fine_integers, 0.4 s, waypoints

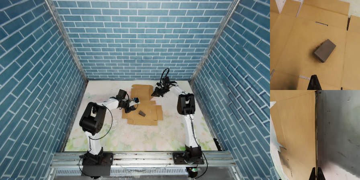R 527 -119 30, 11 68 -72, -3 -72 -69, 2. L 356 57 63, 12 -69 -71, -97 -23 6, 0. Camera -121 66 888, 64 -1 -77, -1 -100 1
52683,-11928,2957,-23775,871,-1107,224,35632,5656,6318,19896,-15367,7542,0

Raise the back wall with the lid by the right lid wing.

52196,-11563,2772,-23566,664,-745,0,36219,4450,6918,19083,-15620,8280,0
